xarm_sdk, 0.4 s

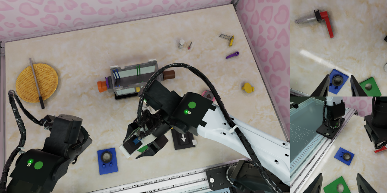R 170 34 208, -38 74 -56, 89 46 2, 56. L 234 207 126, 30 0 -96, 52 -84 16, 34. Camera 156 3 767, 27 -6 -96, -21 -98 0
right.set_servo_cartesian([169.5, 34.3, 208.0, 178.3, -56.2, 119.0])
right.set_gripper_position(505)
left.set_servo_cartesian([234.4, 206.6, 125.6, 170.2, -14.2, 34.2])
left.set_gripper_position(309)

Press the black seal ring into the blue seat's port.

right.set_servo_cartesian([215.1, -14.6, 213.8, 178.2, -49.2, 107.3])
right.set_gripper_position(509)
left.set_servo_cartesian([185.1, 176.6, 74.2, 177.5, -3.5, 22.9])
left.set_gripper_position(303)
